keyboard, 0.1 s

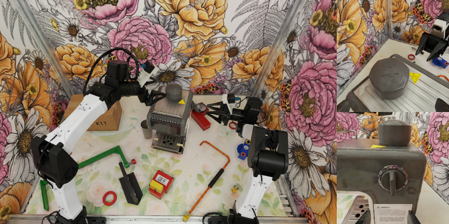R 184 657 556, -96 0 27, 27 -1 96, 41. L -44 530 566, 85 36 39, 42 2 -91, 95. Camera 883, 0 77 64, 100 1 0

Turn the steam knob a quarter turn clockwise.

R> x1 L> f1
